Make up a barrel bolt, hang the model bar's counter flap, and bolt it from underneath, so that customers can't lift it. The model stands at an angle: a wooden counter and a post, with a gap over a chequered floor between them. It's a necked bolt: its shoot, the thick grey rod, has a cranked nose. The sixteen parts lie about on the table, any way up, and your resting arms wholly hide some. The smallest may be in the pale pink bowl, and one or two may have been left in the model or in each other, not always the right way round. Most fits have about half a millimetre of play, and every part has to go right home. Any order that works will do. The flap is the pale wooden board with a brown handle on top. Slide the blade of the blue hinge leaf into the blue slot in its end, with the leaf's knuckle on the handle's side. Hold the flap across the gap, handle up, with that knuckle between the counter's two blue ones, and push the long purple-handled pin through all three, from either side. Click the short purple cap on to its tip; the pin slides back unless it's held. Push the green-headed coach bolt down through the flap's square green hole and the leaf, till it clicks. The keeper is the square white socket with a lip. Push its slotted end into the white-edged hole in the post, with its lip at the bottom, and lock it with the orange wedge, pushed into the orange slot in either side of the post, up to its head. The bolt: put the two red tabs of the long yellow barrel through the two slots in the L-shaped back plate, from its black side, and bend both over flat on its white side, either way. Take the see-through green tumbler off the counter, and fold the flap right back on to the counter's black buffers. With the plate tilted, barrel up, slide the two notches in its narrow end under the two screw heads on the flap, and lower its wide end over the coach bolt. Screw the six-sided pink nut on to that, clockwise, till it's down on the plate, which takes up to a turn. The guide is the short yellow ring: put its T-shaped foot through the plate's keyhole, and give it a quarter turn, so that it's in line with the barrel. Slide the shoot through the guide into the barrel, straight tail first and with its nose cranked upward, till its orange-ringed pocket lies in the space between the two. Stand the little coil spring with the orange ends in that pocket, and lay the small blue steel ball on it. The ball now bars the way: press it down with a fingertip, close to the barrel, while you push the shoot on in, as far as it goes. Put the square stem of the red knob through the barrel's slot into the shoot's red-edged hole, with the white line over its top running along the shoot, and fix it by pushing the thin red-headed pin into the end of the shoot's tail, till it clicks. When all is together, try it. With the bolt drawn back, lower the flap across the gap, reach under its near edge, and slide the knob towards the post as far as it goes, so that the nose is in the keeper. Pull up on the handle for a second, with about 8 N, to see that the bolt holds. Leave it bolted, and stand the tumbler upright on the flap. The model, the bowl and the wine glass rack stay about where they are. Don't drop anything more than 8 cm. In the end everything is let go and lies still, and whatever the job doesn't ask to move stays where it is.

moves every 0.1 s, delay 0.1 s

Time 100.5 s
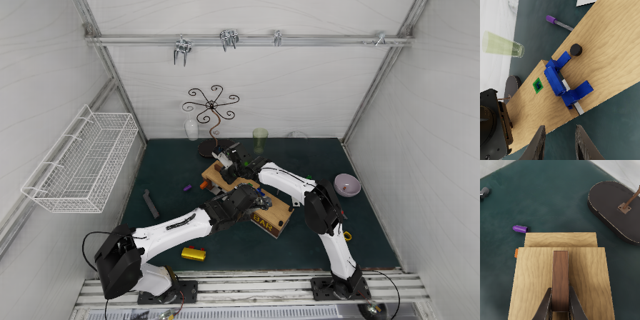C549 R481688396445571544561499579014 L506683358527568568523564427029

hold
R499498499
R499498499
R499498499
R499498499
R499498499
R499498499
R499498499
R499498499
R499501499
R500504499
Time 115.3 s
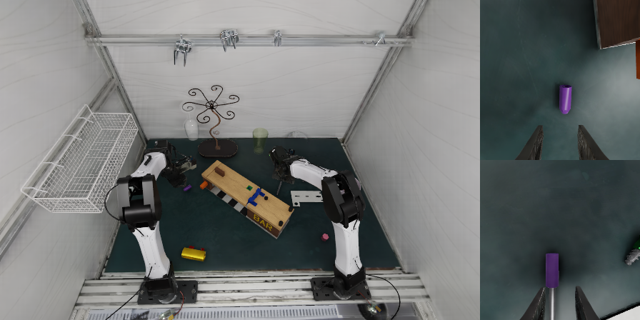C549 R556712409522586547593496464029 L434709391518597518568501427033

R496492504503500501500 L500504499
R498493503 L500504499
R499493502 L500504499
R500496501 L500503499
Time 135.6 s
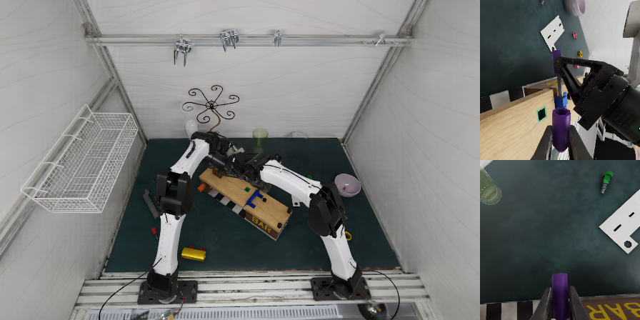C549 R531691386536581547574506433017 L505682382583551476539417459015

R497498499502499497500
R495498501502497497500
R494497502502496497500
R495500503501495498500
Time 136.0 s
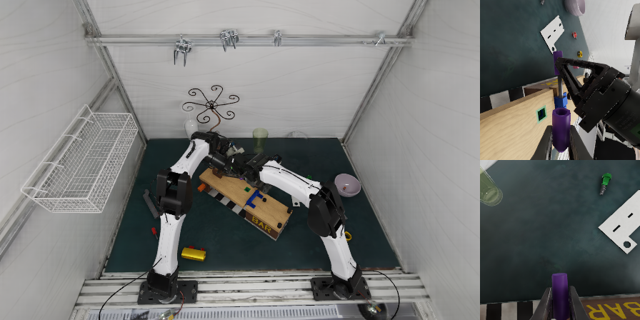C549 R530690385537580548574506433017 L505682382583551476539417459015

R495502504499495500500
R494503505498495501500
R494505505497495502500
R496505503498498502500
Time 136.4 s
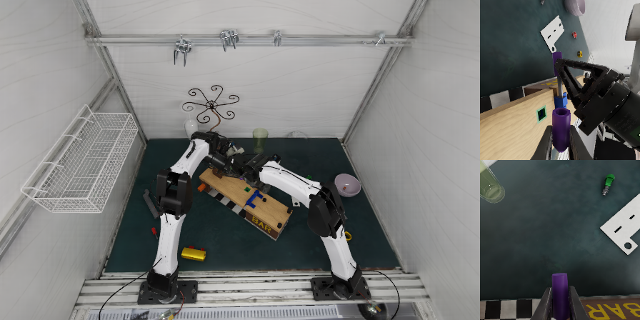C549 R530690385536580548576504436017 L505682382583551476539417459015

R498504500499502502500
R496503497
R494503494
R491503491
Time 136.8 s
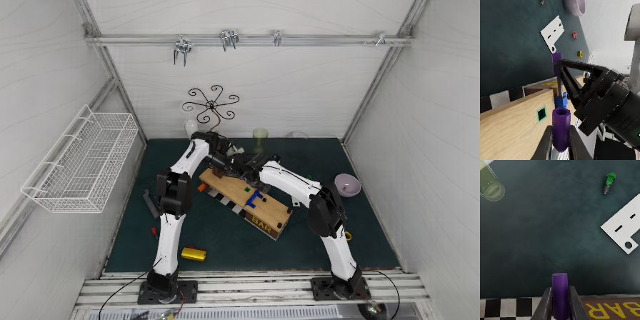C549 R530690385536580547576505435017 L505682382583551476539417459015

R488502488500501500500
R486502485
R484503482
R482503479
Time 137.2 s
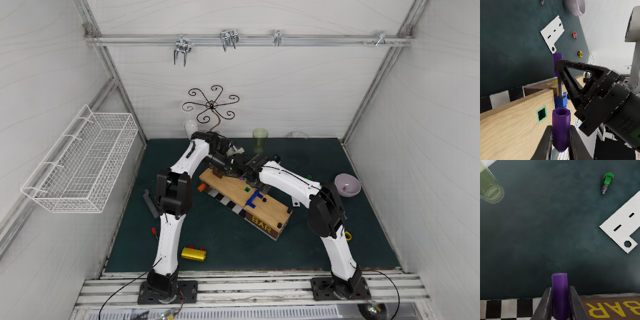C549 R530690385536580548575505434017 L505682382583551476539417459015

R481503477
R479503476
R478503474497499501500
R476504472496498501500
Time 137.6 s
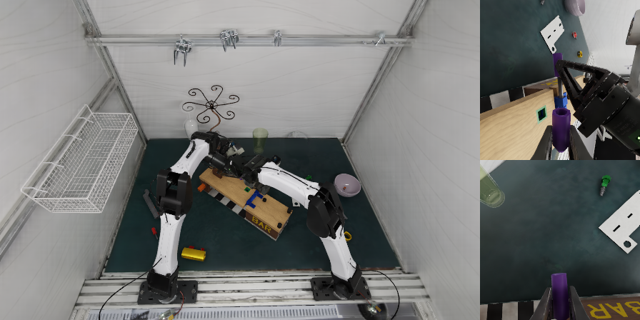C549 R530690385538578550574507433017 L505682382583551476539417459015

R475504470495497502500
R475504470494497502500
R475504470493496502500
R475504470493496502500
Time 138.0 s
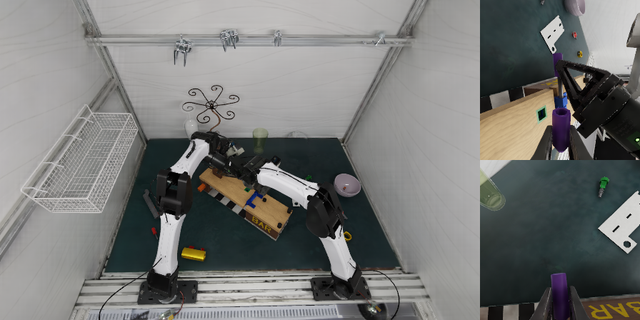C549 R530690385540577551573508432017 L505682382583551476539417459015

R475504470493496503500
R475504470493495503500
R475504470492495503500
R475504470492495502500
R475504470492495503500
R475504470492495503500
R475504470492495502500
R475504470492495502500
R475504470492495503500
R475504470492495503500
R475504470492495502500
R500500500500500500500
hold
R498500499
R498501498
R498502499499499501500
R499503499498499502500
R499502499498499502500
R498502499498499501500
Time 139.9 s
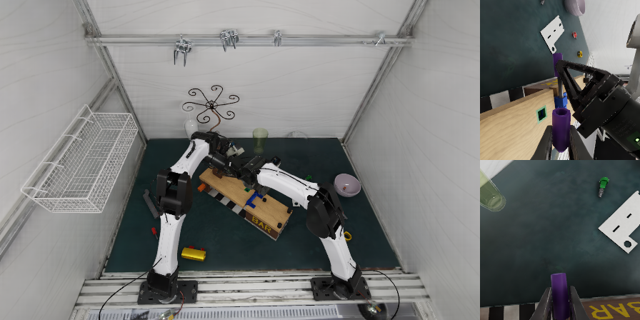C549 R530690384539576551572509431017 L505682382583551476539417459015

R498504498496499502500
R498505498495499503500
R499507498495499503500
R499508498494500504500
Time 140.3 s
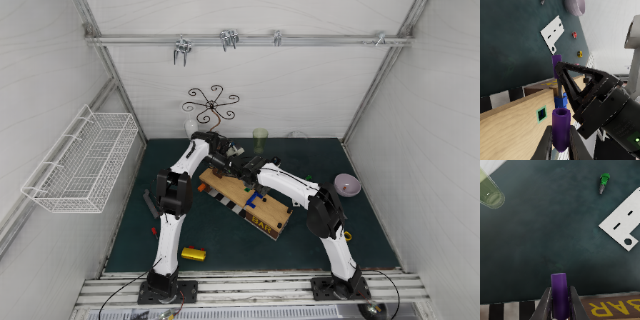C549 R529690384538578550573508432017 L505682382583551476539417459015

R499506497496501502500
R500504496498502501500
R501502495499504499500
R502500494501505498500
R500499495501503497500
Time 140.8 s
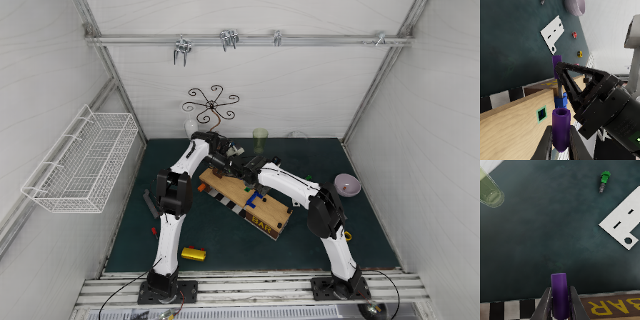C549 R529690384537578549572509432017 L505682382583551476539417459015

R498499497502500496500
R496498498502498496500
R495497499503496495500
R494499500502495496500
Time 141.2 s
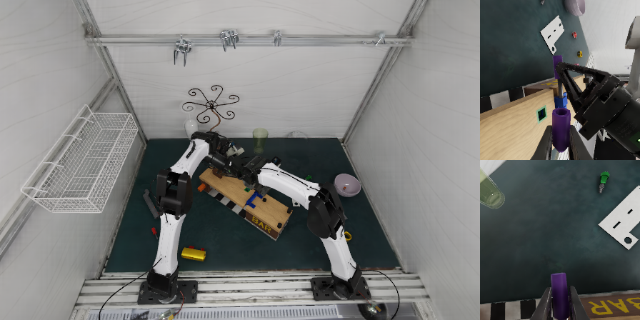C549 R529690384538578550572509431017 L505682382583551476539417459015

R494501501500495498500
R495504504498495500500
R496505507497495502500
R498504504498499502500
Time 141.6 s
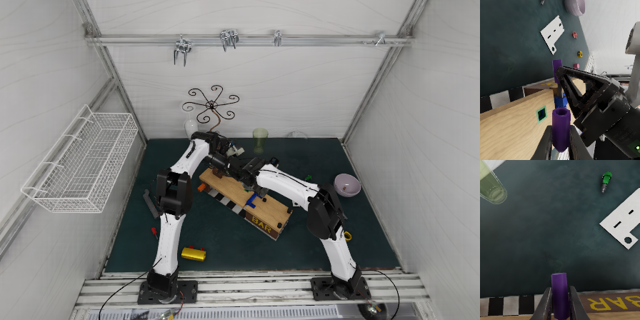C549 R528690383537578551575507434017 L505682382583551476539417459015

R500504500499503501500
R498503497500504501500
R495503494501503501500
R492502492
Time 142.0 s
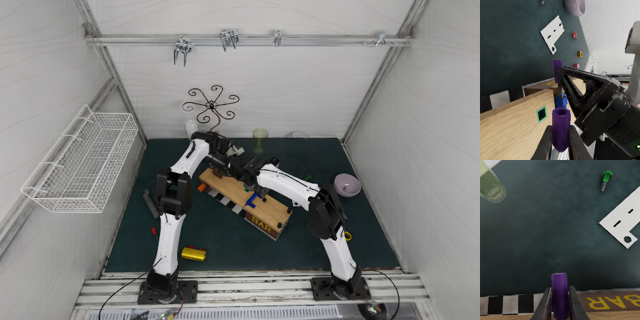C549 R528690382537579550575507434017 L505682382583551476539417459015

R490502489501503500500
R490502488
R491502490501503499500
R493502492501503499500
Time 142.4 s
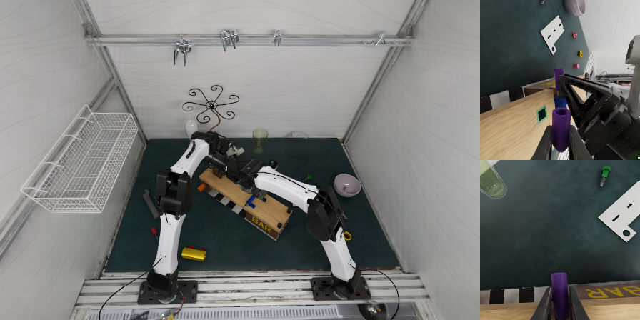C549 R526690379536578550574508434017 L505682382583551476539417459015

R493502492
R492503491500501499500
R491503491
R493504493
